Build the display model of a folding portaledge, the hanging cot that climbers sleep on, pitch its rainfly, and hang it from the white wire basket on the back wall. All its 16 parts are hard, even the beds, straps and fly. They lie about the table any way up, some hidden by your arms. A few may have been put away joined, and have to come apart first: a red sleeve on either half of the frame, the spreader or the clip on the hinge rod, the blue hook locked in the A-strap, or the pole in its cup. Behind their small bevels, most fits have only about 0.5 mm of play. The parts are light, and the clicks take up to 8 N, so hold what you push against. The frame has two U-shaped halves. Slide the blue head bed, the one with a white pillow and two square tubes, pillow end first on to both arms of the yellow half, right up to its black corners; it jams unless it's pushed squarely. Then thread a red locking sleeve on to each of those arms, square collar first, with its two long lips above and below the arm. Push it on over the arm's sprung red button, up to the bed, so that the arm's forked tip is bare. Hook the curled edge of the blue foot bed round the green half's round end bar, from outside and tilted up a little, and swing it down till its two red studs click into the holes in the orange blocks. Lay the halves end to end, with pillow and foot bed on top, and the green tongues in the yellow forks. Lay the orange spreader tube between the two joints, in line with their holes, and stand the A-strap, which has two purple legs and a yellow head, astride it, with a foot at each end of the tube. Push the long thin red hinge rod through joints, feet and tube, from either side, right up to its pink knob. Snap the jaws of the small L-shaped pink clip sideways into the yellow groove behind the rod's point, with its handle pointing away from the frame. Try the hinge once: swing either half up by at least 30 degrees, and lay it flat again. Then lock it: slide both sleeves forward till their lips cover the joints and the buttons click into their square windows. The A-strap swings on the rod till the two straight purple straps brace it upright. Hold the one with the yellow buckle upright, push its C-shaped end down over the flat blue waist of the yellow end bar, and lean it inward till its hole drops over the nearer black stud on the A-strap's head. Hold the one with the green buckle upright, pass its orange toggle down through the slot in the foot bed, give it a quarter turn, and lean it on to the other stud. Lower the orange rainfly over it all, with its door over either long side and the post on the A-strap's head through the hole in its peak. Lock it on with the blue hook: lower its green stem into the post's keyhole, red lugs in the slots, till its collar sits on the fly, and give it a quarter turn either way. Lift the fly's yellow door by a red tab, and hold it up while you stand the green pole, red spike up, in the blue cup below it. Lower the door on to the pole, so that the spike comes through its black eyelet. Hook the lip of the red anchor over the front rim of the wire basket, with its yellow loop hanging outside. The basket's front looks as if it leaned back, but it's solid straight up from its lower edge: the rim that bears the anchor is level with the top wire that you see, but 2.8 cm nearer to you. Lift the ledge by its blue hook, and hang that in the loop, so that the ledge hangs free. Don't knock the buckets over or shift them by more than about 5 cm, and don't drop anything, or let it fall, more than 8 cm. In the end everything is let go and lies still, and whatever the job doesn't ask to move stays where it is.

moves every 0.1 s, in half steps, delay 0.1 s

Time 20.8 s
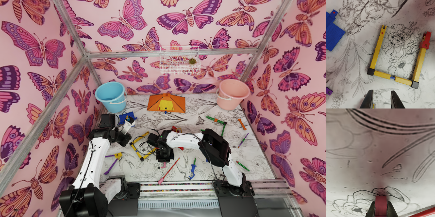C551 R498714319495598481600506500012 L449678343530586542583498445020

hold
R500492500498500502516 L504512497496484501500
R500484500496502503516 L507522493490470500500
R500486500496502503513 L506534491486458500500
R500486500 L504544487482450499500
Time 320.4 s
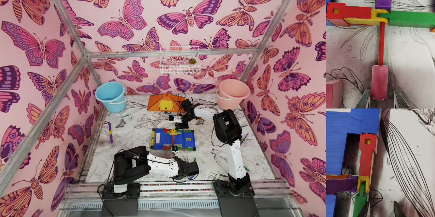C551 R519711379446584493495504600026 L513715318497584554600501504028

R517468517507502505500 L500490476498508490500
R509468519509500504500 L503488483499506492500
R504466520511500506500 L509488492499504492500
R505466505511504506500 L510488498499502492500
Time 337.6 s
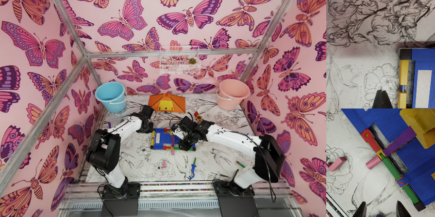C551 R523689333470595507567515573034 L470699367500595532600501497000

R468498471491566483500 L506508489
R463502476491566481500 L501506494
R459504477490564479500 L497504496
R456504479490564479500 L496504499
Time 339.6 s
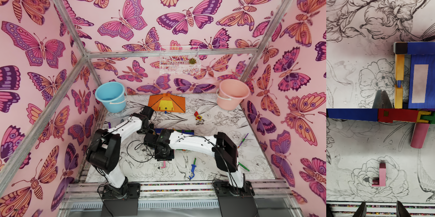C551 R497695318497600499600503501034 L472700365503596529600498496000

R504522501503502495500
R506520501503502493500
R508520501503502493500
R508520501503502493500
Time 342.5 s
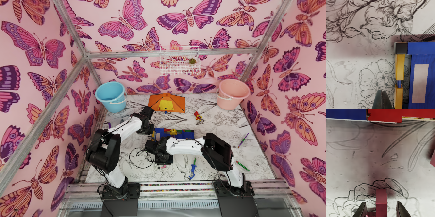C551 R498712318499600500600501499034 L472700365503596529600498496000

R503500506
R503500506
hold
hold
R500500502500498500467
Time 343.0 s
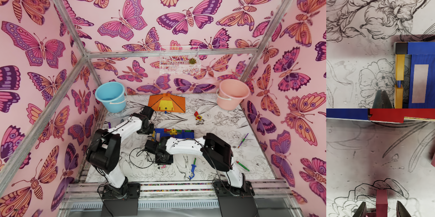C551 R498712318499600500600501500034 L472700365503596529600498496000

R500500502500500500467
R500500502500500500487
R500500500500500500490
R500500500500500500490
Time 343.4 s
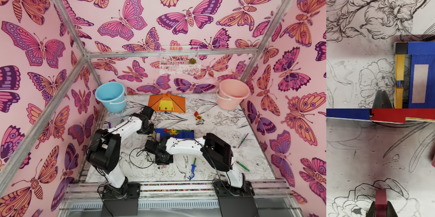C551 R498712318499600500600501501011 L472700365503596529600498496000

R500500500500500500490
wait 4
R500482502 L527516501500500500522
R502464502 L551532503500500500522
R502452502 L562538505502500500516
R508426499 L546522510
R511402496 L521500517508496497500
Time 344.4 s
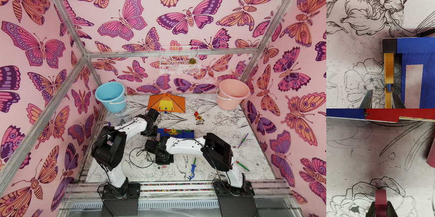C551 R499711318501600499600499501011 L478706363502597526600499494022

R511410496 L507490519508494497500
R519398495503502506490 L503490516506496499500
R530396488 L502490514506496499500
R542390484 L502490514506498499500
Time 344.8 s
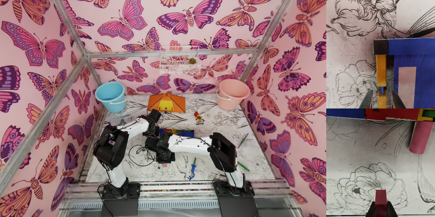C551 R501702317501600500600499501011 L480707363503596527600499494022

R532410488 L504490513
R535410490 L504490511
R539410493 L504492509
R545398492 L501496504
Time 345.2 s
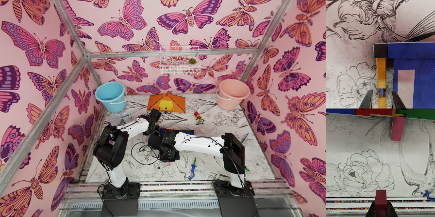C551 R506692315501600500600499501011 L480706365503596528600499495022

R551392511503502506490
R556396529503502508490
R560408540503502506490
R554432553
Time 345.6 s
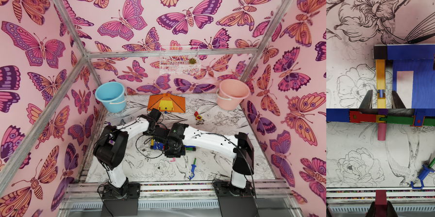C551 R512680319499600501600501499011 L480705365503596529600499495022

R546448563505498503490
R541460570505498505490
R536466577507498505490
R530470578507496505490
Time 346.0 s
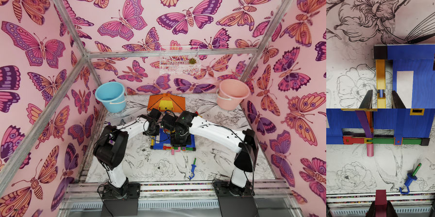C551 R520675330498600501600502495011 L480705365503596529600499495022

R525476581507496507490
R514486554505494503490
R516492554502496502490
R513488563503496504490
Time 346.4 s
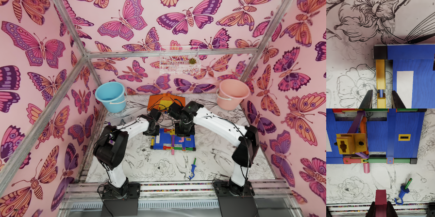C551 R525673342497600504600503494011 L480705365503596529600499495022

R518486576505496505490
R523490585505498505490
R521496584503498506490
R515500583503496506490
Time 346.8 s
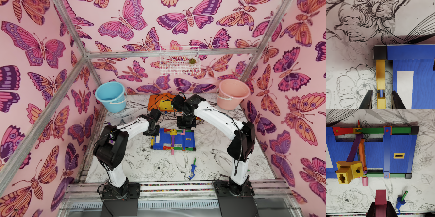C551 R529673355496600506600504492011 L480705365503596529600499495022

R506514578503496504490
R501526571
R494534568498496502490
R483544564
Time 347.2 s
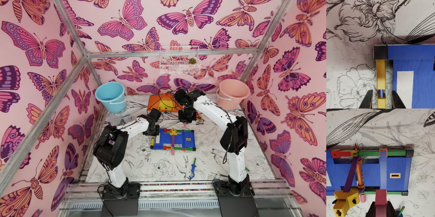C551 R532678368497600506600504492011 L480705365503596529600499495022

R476552559499498504490
R472558550498498502490
R468560546498498502490
R466562547499498504490
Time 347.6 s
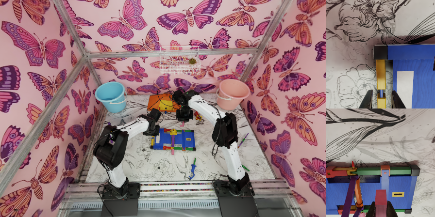C551 R530689376499600503600501492011 L480705365503596529600499495022

R467562542499498504490
R473538531
R474532525501500506490
R475526519
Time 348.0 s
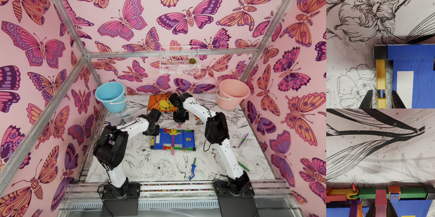C551 R527701381501600500600499493011 L480705365503596529600499495022

R473528519501500506490
R474530515
R476522512
R480514504
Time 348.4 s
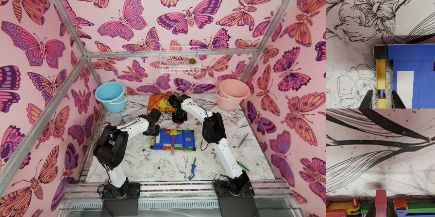C551 R525707384501600499600499493011 L480706365503596529600499495022

R480508504503500508490
R482508501503500508490
R486512499
R484506499503500506490
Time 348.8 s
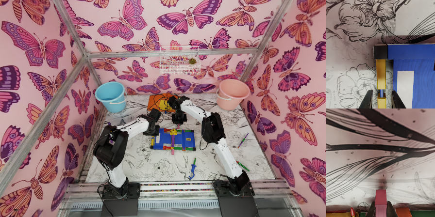C551 R525711384502600499600498493011 L480706365503596529600499495022

R482502501503500508490
R484500501503500508490
R484496499503500506490
R484496499501500506490
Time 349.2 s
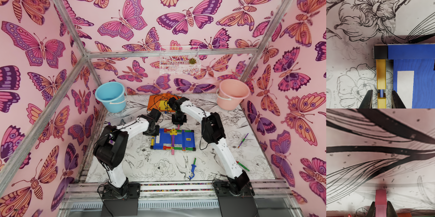C551 R525712384501600499600499493011 L480706365503596529600499495022

R484496499501500506490
R484496499501500506490
R484496499501500506490
R484496499501500506490
R486496499
R487496498
R489496498
R497496496
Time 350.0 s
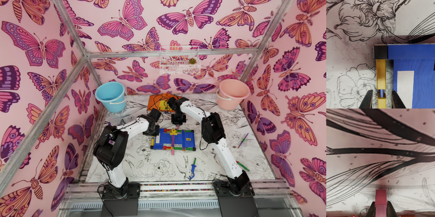C551 R524712384499600500600501493011 L480706365503596529600499495022

R501496496
R504496499
R506496499
R506496499
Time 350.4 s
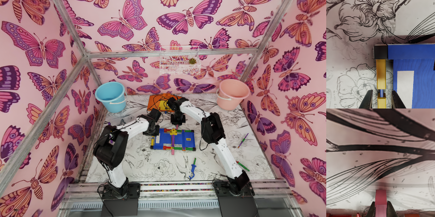C551 R523713384498600500600502493011 L480706365503596529600499495022

R506496499
R506496499
R506496499
R506498499
R506496499
R506498499
R506498499
R504498499
R504498499
R504498499
R504498499
L500506502
L501512504
L499516506500498500500
L500520510
L500524510
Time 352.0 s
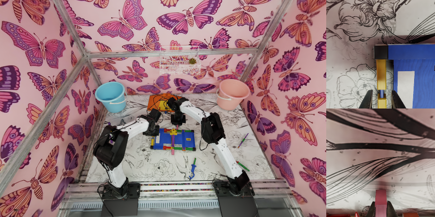C551 R523712383499600499600501493011 L480706365503596529600498495022

L500530510
L499536508496498503500
L499540508494498503500
L499534506
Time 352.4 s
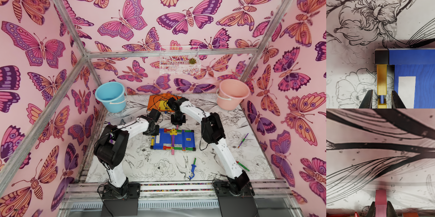C551 R523712383499600499600501493011 L480707366503595530600498496022

L499532506
L499530508
L501532508
L499536506
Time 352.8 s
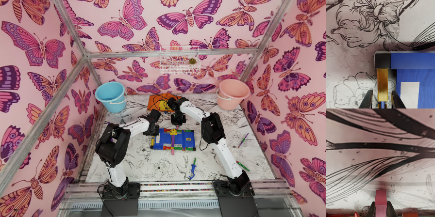C551 R523712383499600499600501493011 L480710367503595530600498497022

L499538506
L499538504
L501532504
L500526502
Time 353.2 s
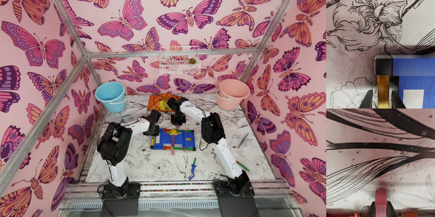C551 R523712383499600499600501493011 L480712368502595530600498497022

L502522502
L500520500
L500522500
L500522500
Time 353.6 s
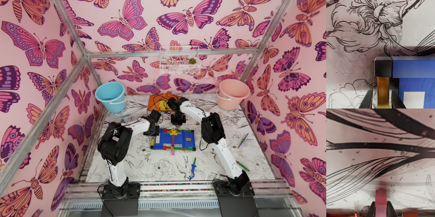C551 R523712383499600499600501493011 L480713368503595530600498497022

L500518498
L500508500
hold
hold
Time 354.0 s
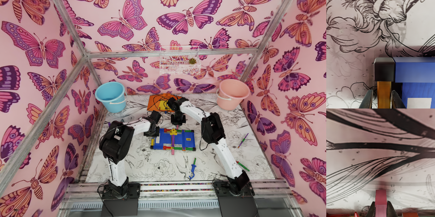C551 R523712383499600499600501493011 L480715368502596528600499497022

hold
L502500500500500500479
L502500500500500500479
L500500500500500500488
L500500500500500500487
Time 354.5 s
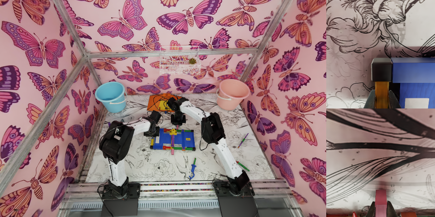C551 R523712383499600499600501493011 L480715368502596528600499497014

L500500500500500500487
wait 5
R493500497
R491502494
R489504494
R489506494
R489504494
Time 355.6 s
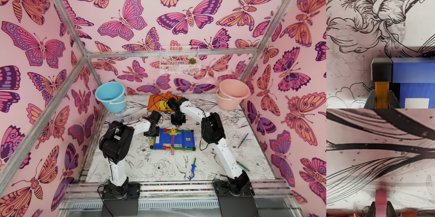C551 R523712384499600500600501493011 L480715368502596528600499497014

R489504494
R493504495
R493504495
R493504495
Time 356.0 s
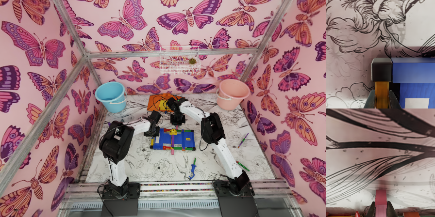C551 R522712383499600500600501493011 L480715368502596528600499497014

R493504495
R495504497
R498504498
R500504500
R500504500
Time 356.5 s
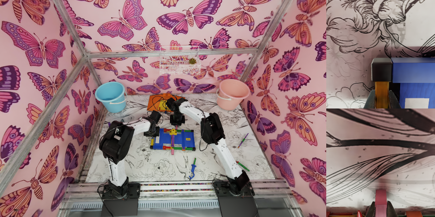C551 R521712383499600500600501493011 L480715368502596528600499497014

hold
R500504500
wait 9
R500504498
R500504498
R500504498
R500504498
R500504498
hold
R502504498
R502504498
R502504500
R502506498
R502504498
R502504498
R502504498
R502504498
R502504498
hold
hold
hold
R498502498
R493504497
R489502498
R487502498
R487502498
R487502498
R481502497 L504500499
R473502497498498502490 L506500497500502498490
